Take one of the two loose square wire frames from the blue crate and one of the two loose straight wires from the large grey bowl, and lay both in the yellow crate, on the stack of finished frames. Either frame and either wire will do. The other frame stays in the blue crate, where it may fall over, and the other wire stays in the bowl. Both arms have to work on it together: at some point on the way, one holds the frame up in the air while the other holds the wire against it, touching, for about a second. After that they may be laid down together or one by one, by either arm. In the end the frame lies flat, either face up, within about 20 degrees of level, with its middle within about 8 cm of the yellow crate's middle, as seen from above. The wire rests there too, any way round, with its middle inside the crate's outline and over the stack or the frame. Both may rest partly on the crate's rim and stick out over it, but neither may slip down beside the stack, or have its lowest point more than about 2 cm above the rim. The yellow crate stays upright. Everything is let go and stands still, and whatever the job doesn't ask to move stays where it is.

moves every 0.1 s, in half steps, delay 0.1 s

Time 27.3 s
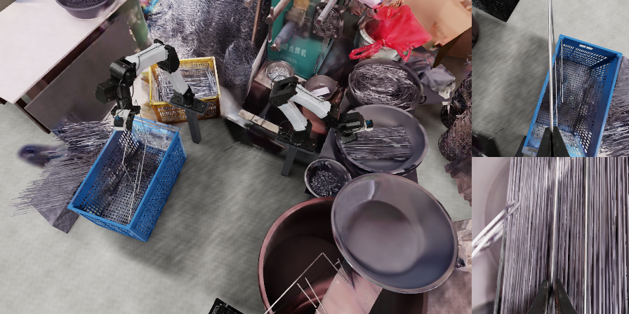C563 R655818433567574503503502400007 L400768416498586449400498501004

R496504495
R496506495
R496506495
R496504495
R496506495
R496506495
R498504497
R498506497
R496506495
R496506495
R495506496
R496502498
R496498498
R496486498
R496474495
R496450495
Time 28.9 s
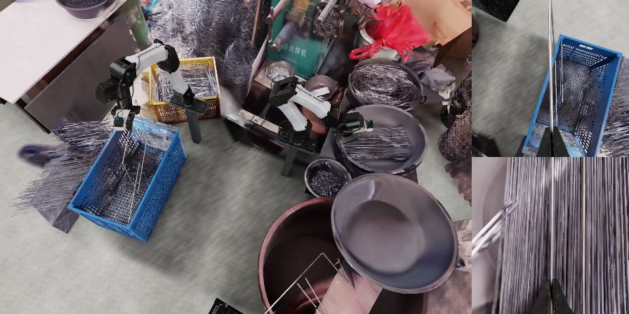C563 R655818433567575502501501400005 L400768416498586449400499501004

R499428498
R502406499
R507388500498498491496
R510376500499498488496
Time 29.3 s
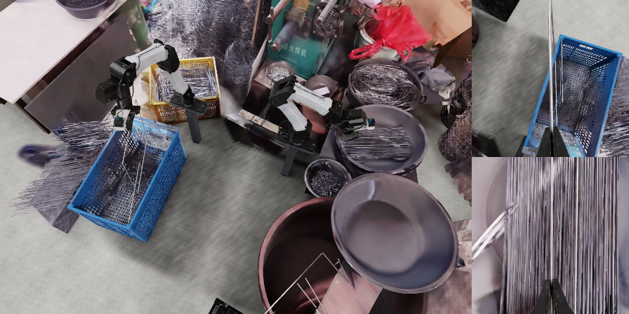C563 R654811432562578501500501400005 L400768416498586449400499501004

R508376501499496488496
R507380502500496490496
R505386504500496493496
R504396505500496493496
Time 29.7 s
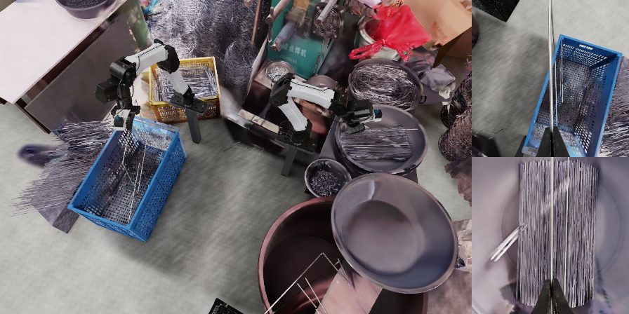C563 R655795431564577500500500400005 L400768416498586449400499501004

R504404505501496492496
R502424506501496492496
R504438505500498490496
R504454505500498490496
